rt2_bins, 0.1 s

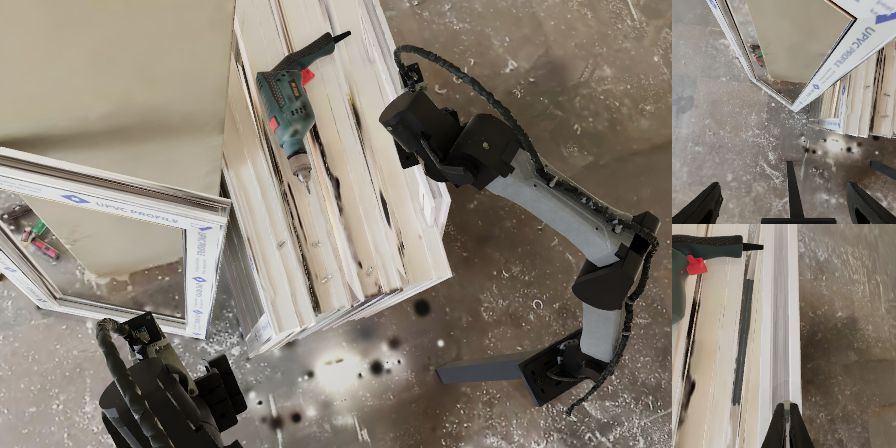R 482 -150 805, 55 -39 -74, -15 -92 37, 6. L 271 352 924, 47 0 -88, 0 -100 0, 88. Camera 242 326 1622, 16 -31 -94, -44 -87 22

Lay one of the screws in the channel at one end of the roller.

0 128 127 128 128 128 128 255 128 128 128 128 128 128 14
